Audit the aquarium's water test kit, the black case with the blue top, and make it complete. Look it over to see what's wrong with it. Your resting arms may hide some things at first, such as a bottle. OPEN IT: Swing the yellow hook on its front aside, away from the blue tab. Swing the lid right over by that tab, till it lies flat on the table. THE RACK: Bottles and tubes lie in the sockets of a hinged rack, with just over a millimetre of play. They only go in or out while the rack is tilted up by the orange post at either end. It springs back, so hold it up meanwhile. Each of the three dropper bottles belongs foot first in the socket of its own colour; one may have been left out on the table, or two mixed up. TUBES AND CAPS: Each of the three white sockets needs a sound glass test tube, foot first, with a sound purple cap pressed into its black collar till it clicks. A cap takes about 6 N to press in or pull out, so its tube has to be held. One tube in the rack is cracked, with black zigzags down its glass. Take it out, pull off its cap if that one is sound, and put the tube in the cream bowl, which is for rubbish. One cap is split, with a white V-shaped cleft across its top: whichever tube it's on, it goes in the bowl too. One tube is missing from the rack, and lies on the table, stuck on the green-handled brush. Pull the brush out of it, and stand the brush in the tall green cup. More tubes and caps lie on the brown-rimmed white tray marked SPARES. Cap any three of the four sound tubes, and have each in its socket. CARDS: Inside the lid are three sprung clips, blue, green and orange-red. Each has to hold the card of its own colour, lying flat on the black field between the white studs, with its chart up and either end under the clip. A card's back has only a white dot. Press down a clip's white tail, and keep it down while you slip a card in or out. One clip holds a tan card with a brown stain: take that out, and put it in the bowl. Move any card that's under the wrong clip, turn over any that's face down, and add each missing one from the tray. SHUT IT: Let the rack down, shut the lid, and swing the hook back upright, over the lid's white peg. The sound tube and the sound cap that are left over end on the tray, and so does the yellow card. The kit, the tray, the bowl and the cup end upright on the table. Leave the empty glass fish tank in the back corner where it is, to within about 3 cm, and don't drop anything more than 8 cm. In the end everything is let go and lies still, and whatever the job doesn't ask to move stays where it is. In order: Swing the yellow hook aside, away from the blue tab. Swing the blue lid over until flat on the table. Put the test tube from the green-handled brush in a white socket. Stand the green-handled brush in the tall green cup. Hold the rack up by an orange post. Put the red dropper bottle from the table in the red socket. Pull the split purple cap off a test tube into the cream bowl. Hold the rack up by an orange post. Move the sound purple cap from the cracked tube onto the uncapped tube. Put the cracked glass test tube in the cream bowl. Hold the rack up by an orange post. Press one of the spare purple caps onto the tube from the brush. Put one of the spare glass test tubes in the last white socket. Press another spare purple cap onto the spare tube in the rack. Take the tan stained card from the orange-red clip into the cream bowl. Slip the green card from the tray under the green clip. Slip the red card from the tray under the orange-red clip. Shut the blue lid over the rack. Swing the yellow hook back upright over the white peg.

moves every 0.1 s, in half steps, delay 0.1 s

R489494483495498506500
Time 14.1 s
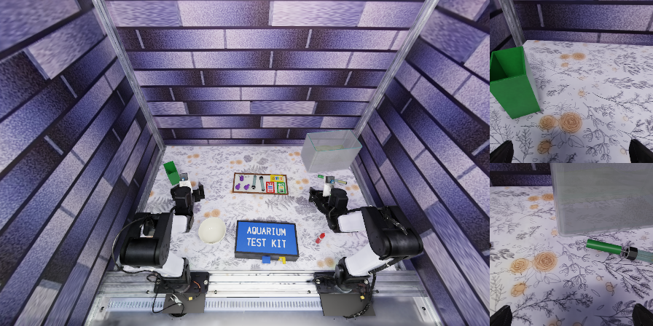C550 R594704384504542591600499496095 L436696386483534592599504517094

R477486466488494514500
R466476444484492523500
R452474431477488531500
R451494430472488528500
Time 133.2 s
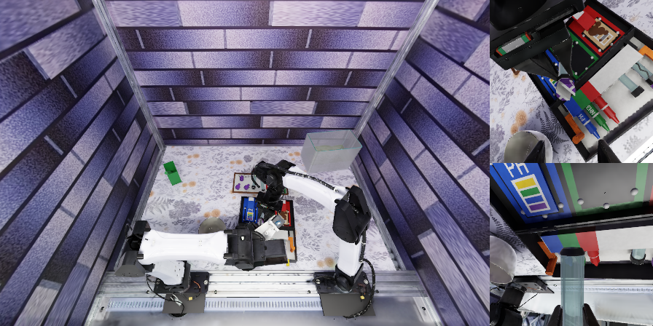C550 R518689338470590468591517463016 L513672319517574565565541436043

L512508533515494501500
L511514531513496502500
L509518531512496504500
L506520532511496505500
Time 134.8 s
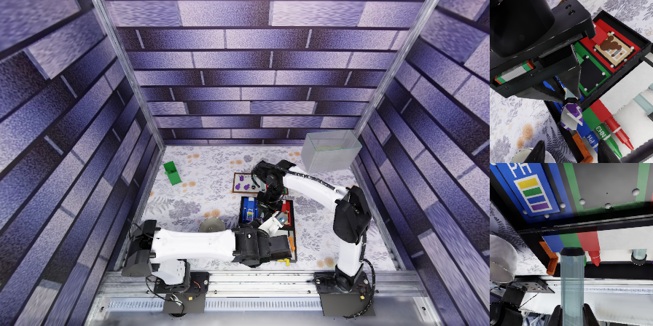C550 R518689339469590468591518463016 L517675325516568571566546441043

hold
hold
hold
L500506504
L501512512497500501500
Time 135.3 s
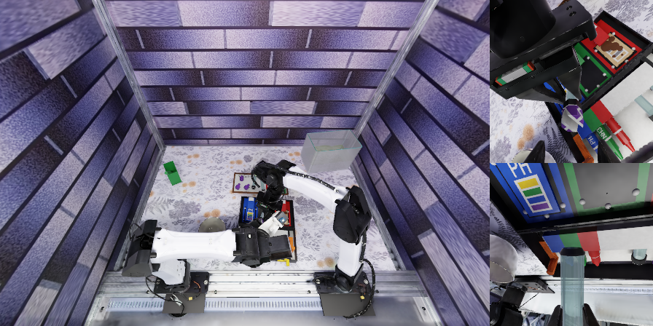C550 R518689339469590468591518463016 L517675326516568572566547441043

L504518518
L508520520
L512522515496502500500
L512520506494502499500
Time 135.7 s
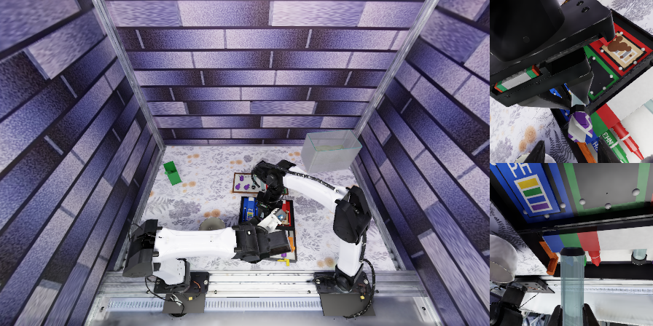C550 R518689339469590468591518463016 L516677330514567573567548443043

L513518505494502499500
L513518502492504498500
L512520504494504499500
L511522505494504499500
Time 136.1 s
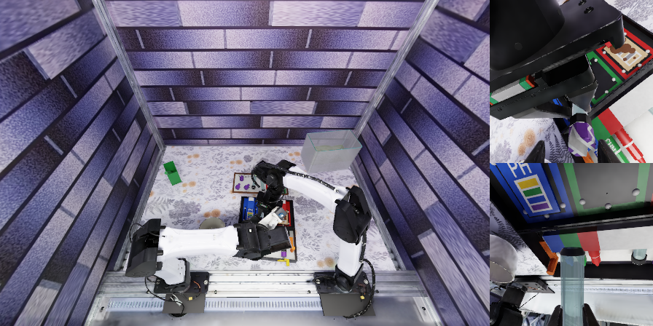C550 R518689339469590468591518463016 L516679332513568572567548443043

L513520502494504499500
L512516499492504498500
L512510495493504496500
L510508494493504496500
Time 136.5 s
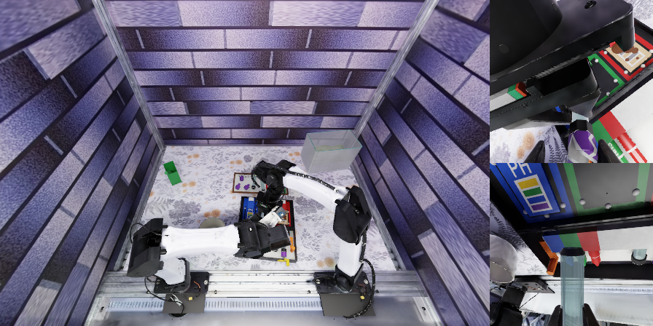C550 R518689339469590468591518463016 L517680333513568572567548443043

L509508491495504497500
L506508492494502499500
L505506494
L505504494
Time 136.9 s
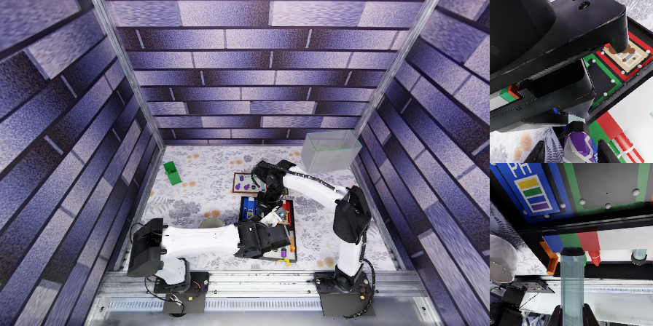C550 R518689339469590468591518463016 L517681333514569571566547441043

L504502497
hold
L501496498
L501496498
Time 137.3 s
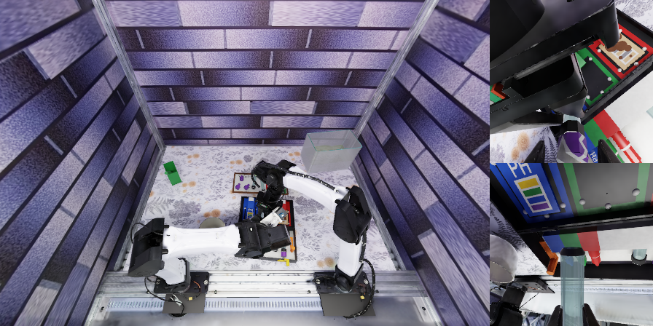C550 R518689339469590468591518463016 L518682332514570570566546441043

L500496500
L502496501
L502496501
L503496499
L503496499
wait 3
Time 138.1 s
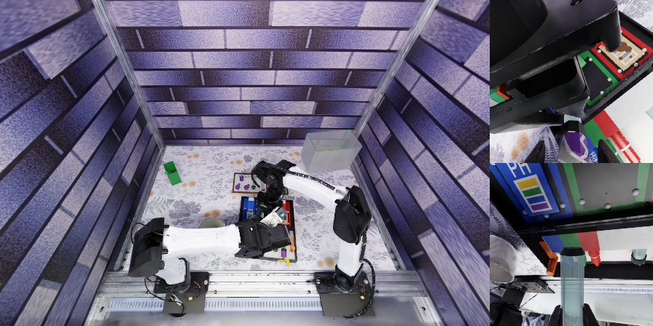C550 R518689339469590468591518463016 L518681332514570570566546441043

hold
L499498502500500500492
L499498502501500498492
L500498500501500498484
L500500500500502500484
L500498500500500500484
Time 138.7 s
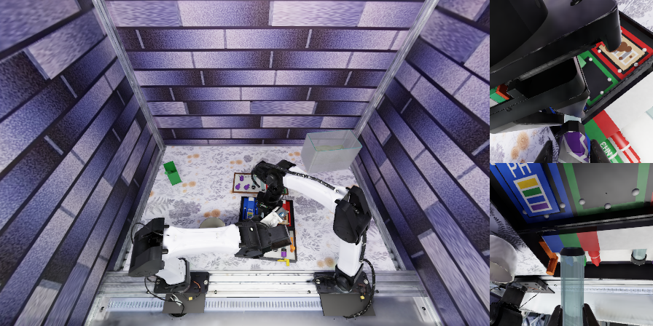C550 R518689339469590468591518463016 L518681332514570570566546441023

L499500502500500500487
L500498500500502500488
L500498500500502500492
L500498500500502500492
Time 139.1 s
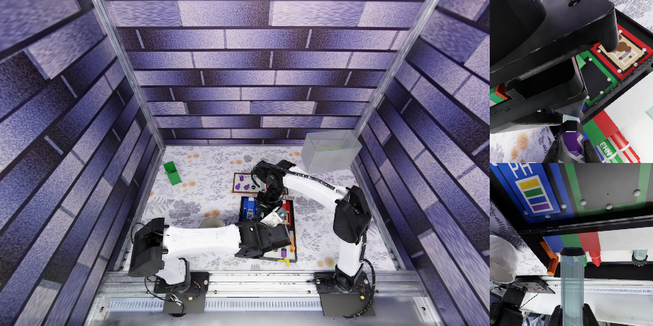C550 R518689339469590469591518463016 L518681332514570570566546441021

L500500500501500498492
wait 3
R504504502 L498496495
R504508506 L497492492
R504508506 L496492494
R503510508 L495488493498492490490
R503512511 L494486490497484483490
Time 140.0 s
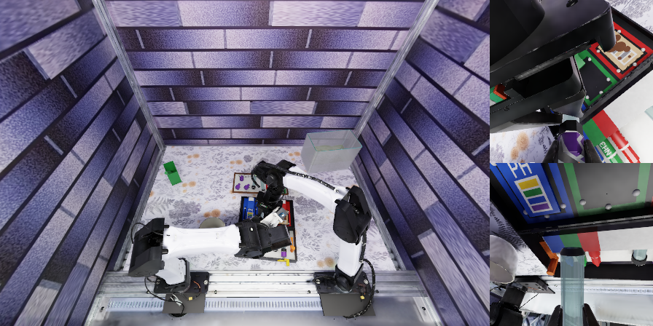C550 R518689339469590468591518463016 L518681332515570570567545441021

R504514513 L492484489496476478490
R504516518 L493482487494474472490
R503518520 L492482489498488490490
R502518521 L492484489502506505490
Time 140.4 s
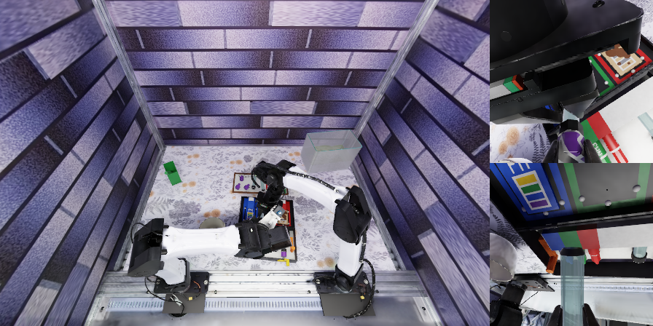C550 R518689338469589467591518463016 L518681331515570570575538446021

R504520522 L492484489505518521490
R505522525 L494482490508526529490
R504524527 L494482490510532534490
R505524530 L495482488509534536490
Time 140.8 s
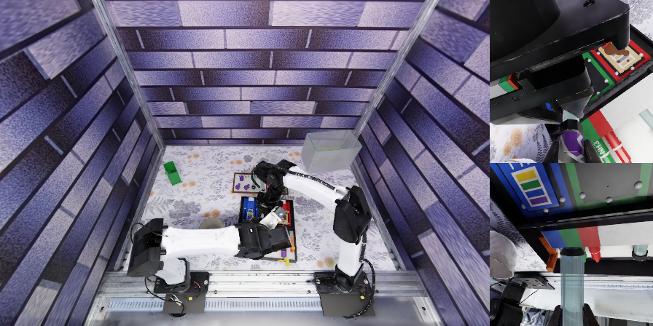C550 R518689338468588466591519463016 L518681331515570570568544442021

R505524530506500496490 L496482491506526528490
R506526528505500496490 L496484491504516518490
R506526528505500496490 L495486493503510511490
R504526527505500496490 L493488492503506508490
